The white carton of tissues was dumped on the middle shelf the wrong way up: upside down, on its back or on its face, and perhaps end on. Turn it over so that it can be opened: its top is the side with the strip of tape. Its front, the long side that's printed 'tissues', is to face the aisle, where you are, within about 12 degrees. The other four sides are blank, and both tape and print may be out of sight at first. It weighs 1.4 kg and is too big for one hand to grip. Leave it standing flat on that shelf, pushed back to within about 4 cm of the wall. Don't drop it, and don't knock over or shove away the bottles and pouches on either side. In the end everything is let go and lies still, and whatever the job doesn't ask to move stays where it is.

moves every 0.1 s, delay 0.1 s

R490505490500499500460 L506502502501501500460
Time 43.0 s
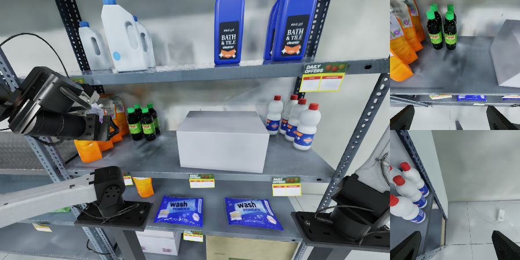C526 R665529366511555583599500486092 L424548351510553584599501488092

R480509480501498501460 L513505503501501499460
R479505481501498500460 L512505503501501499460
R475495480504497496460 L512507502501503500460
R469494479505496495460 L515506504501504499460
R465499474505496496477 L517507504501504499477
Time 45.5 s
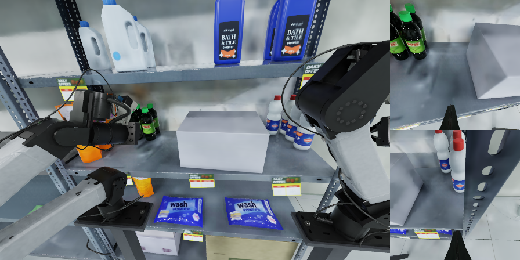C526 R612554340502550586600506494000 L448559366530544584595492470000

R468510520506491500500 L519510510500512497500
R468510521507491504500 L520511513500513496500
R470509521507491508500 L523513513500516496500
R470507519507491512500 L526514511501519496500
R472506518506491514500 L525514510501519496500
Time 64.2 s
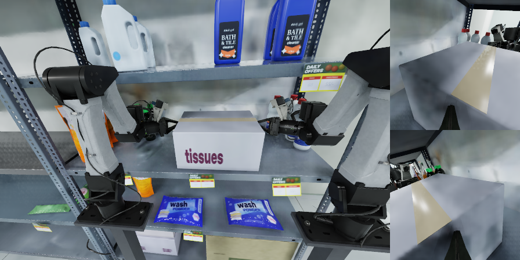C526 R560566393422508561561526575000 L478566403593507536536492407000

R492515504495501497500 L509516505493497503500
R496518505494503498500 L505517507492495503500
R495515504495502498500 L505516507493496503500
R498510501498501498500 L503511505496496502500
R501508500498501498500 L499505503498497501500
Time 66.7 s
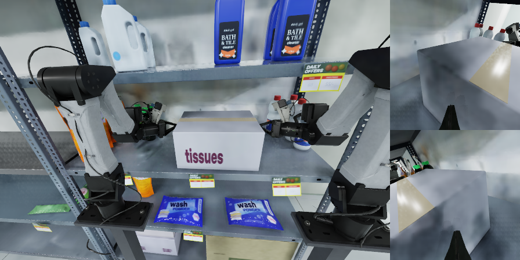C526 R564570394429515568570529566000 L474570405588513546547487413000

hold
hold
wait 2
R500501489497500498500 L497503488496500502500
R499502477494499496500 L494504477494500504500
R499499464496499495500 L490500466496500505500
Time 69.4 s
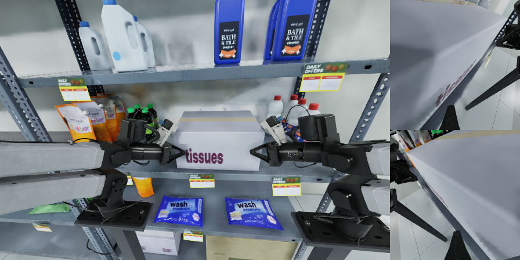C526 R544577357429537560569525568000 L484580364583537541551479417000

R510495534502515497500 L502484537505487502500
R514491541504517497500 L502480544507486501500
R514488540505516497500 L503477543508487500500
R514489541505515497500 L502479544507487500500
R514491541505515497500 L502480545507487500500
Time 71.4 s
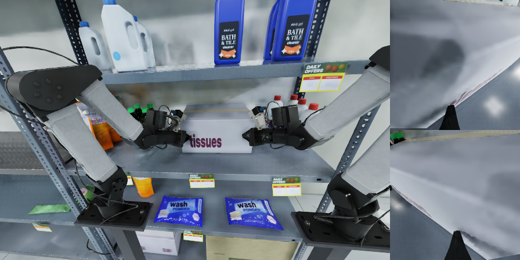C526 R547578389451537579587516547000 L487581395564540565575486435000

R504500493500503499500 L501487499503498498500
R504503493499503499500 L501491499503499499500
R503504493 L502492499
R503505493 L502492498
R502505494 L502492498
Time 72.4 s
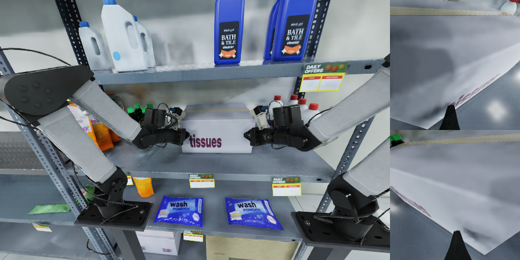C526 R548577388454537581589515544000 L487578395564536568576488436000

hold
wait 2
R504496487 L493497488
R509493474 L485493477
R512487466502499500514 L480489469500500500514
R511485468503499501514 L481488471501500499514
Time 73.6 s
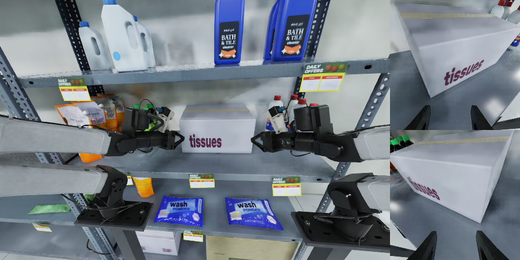C526 R554572370454537581589515544055 L478572380564536568576488436056

R503498491500500500506 L494500492499500500506
R502499494 L496502495
R501500495500500499528 L496502495499500501528
R502500495499500499528 L496503494498500501528
R503499494500500499514 L495501494499500501514
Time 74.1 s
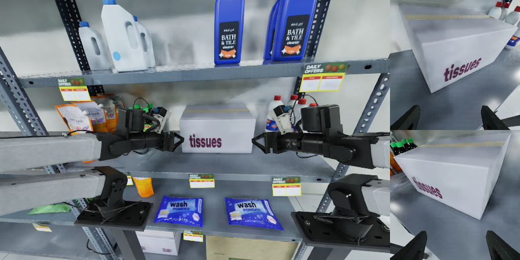C526 R555571367453536581588515544084 L476571376564535568576488436085

R503498494 L495501494
R502497496 L497501496
L498501498
L499503500
L500504500
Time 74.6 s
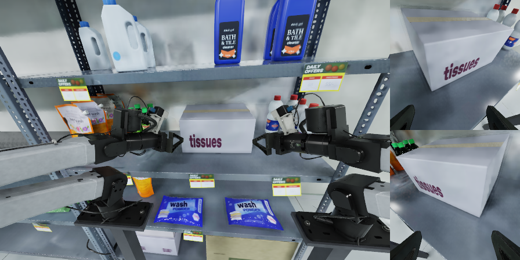C526 R556570364453535581588514544091 L474570374564534569575488435092

R500502501 L500504500
L500504500
R500502501 L500504500
L500503500
L500503500
L500502500
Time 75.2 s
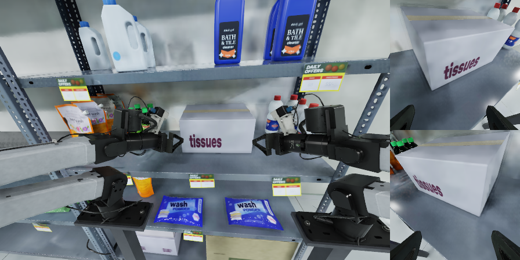C526 R556570364454536581589514544091 L474570374564535568576488436092

L500501500
hold
hold
hold
hold
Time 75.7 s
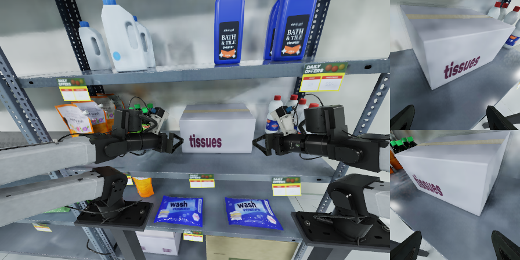C526 R556571365454536581589514544091 L474570374564535568576488436092

hold
hold
hold
hold
hold
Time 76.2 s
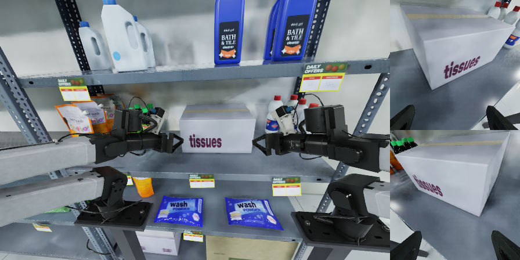C526 R556570365454536581589514544091 L474571374564535568576488436092

hold
hold
hold
hold
hold
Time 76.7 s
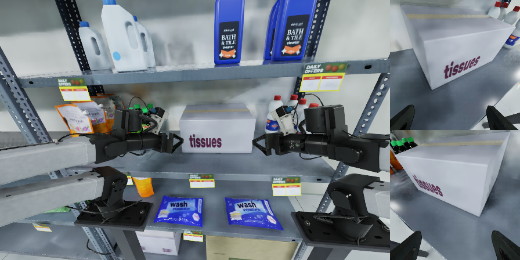C526 R556570365454536581588514544091 L474571374564535568576488436092

done
